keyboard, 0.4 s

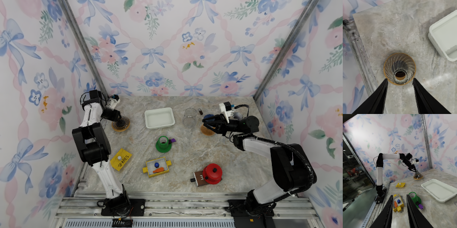R 166 595 428, -99 -10 5, 1 35 94, 28. L -336 760 591, 18 88 45, 94 -2 -35, 50. Camera 879, 1 78 63, 100 -1 0

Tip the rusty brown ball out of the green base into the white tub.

R> x1 L> d56 r46 s35 i2 e4 l1 z13
